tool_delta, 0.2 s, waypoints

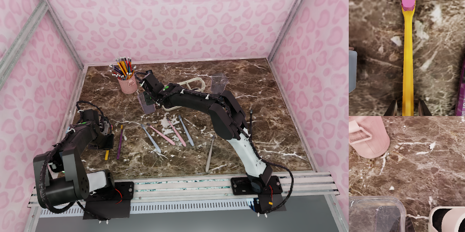R -125 747 597, -30 70 64, 93 5 37, 5. L -329 831 365, -1 98 20, 100 0 3, 23. Camera 847, -2 85 53, 100 2 0

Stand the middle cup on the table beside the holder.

R502497500499503502495 L500500500500500500501
